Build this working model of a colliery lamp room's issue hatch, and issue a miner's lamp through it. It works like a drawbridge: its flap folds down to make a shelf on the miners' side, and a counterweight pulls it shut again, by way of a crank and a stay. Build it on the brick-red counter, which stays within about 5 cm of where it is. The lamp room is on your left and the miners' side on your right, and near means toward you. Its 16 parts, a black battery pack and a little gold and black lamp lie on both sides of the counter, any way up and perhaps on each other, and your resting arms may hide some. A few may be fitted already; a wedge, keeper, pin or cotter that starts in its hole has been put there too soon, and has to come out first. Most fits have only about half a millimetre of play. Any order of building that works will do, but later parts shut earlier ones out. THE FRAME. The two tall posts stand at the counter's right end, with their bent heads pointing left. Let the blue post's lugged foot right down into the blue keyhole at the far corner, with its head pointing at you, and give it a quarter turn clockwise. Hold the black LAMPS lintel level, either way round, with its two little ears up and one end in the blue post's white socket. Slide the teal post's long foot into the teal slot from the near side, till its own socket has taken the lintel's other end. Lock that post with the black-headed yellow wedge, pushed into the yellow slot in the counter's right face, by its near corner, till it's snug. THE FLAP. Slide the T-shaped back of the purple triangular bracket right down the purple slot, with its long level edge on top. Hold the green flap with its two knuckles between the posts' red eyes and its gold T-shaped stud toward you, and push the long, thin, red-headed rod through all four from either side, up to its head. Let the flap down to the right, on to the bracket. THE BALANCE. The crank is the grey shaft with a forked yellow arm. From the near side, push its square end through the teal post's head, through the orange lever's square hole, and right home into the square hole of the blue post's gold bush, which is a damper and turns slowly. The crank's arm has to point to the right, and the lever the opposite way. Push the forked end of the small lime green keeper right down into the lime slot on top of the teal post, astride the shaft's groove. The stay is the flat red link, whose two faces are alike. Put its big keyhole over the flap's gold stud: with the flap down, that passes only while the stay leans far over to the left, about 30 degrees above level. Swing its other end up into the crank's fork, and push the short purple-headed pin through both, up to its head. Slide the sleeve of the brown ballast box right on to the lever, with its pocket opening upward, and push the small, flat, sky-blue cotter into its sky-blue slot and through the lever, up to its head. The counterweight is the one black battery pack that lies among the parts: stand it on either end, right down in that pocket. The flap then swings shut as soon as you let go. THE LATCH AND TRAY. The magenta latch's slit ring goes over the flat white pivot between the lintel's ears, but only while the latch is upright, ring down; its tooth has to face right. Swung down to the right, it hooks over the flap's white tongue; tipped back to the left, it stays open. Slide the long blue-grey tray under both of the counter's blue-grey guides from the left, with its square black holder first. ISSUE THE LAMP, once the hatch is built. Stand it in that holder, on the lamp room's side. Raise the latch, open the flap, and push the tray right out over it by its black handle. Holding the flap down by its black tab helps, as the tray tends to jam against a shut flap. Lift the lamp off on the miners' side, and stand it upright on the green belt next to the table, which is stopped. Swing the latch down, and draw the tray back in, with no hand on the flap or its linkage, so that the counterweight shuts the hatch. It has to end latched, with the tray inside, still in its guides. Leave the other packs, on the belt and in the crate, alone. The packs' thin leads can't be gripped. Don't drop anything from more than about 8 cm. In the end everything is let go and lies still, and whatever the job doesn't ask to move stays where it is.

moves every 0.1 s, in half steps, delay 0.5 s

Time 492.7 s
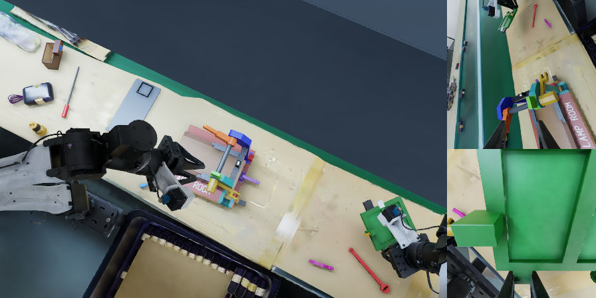C574 R594731253474596505589522540018 L493694291579561499447568449036

R368444549516502532490 L582494495555504489500
R394450547516504528490 L572492496546502489500
R407456546517502525490 L566494494539502490500
R425462543515502522490 L548490499528500489500
R433468541514500520490 L534486501519498489500
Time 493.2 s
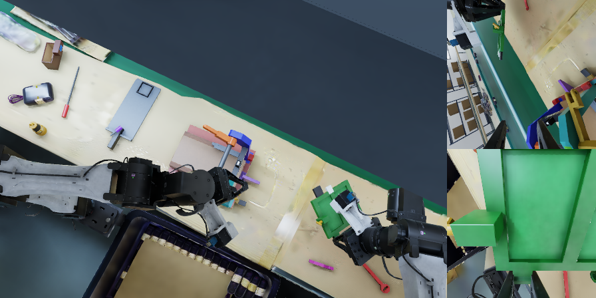C574 R562722260455589504579538548018 L514701284577562516439579491036

R454472534513502514490 L522480505514496487500
R471472527512502512490 L520480504510494488500
R485472523512502507490 L517482503508494489500
R489474519512500507490 L516486501506496490500
R491474518512500505490 L516488501505496491500
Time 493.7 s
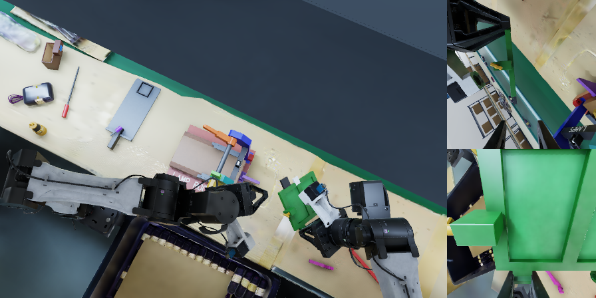C574 R545719264445583506574546550018 L522703282578558523438578509036

R490474516512498505490 L512494501504496494500
R492476515512498505490 L507498501
R494484510509498505490
R495492503
R497494499
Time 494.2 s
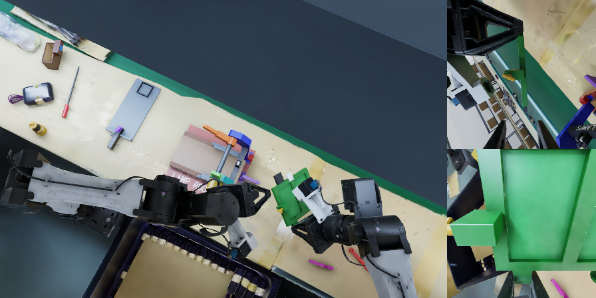C574 R542718266443582507573547549018 L524701282580554526441580511036

R499496498
R501496497
hold
hold
hold
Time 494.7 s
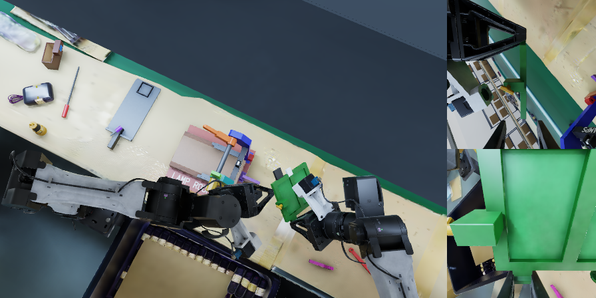C574 R541716268441580510572547551018 L525701283580553528443581511036

hold
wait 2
L510508506
L520516513499502503500
L527520514
L529520515
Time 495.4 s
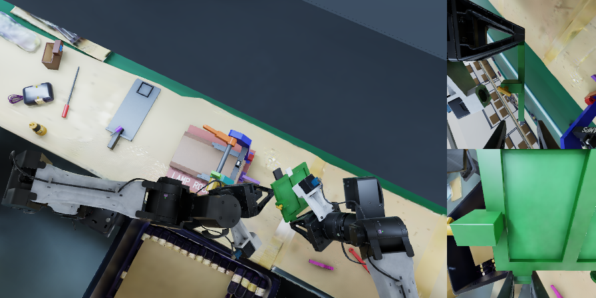C574 R541715268440580511572546552018 L525701283580553528443581511036

L527514514
L526508512
L523504511
L523502511
L519502511
L516500510
L511500508
